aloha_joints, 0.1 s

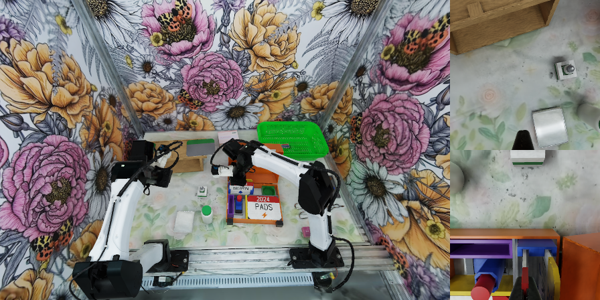R joints 43 116 101 -64 -10 -42, 290 18 122, 1 25 -97, 100 -7 -1, 4. L joints 1 63 69 -68 8 15, 253 291 236, 46 -12 -88, -25 -97 0, 0. Camera -155 65 881, 65 -2 -76, -2 -100 0
[0.025, 1.108, 1.204, -1.191, 0.133, 0.254, 0.00, 0.757, 2.029, 1.755, -1.118, -0.172, -0.730, 0.05]

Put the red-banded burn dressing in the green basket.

[0.025, 1.108, 1.204, -1.191, 0.133, 0.254, 0.00, 0.758, 2.021, 1.805, -1.177, -0.173, -0.728, 0.00]
